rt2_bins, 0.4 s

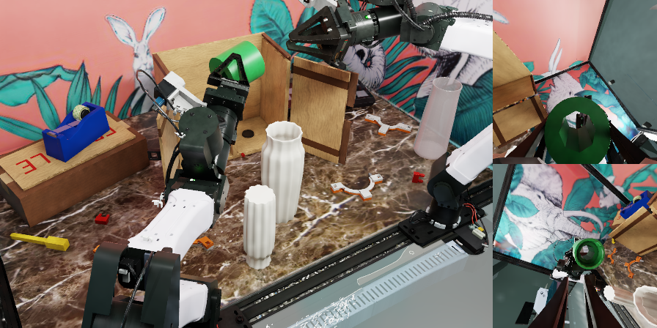R 197 -22 414, 24 97 -7, 48 -18 -86, 24. L 221 97 371, 68 -62 39, -46 6 89, 70. Camera -474 480 797, 67 -40 -62, -51 -86 0

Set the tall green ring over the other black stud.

0 127 131 128 128 126 130 191 131 125 125 127 128 128 104
